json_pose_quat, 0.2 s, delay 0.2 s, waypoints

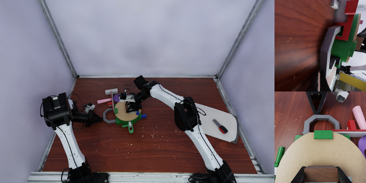R 394 131 74, -15 70 -70, 98 20 0, 46. L 347 299 13, 18 -86 -48, 12 -46 88, 5. Camera -155 47 862, 66 2 -75, 1 -100 -2
{"right": {"position": [0.394, 0.131, 0.074], "rotation": [0.299, -0.583, -0.716, -0.243], "gripper": 0.046}, "left": {"position": [0.347, 0.299, 0.013], "rotation": [0.510, 0.853, 0.100, 0.044], "gripper": 0.005}}

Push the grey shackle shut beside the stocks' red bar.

{"right": {"rotation": [0.300, -0.582, -0.716, -0.243], "gripper": 0.000}, "left": {"position": [0.343, 0.288, 0.019], "rotation": [0.530, 0.841, 0.105, 0.029], "gripper": 0.004}}
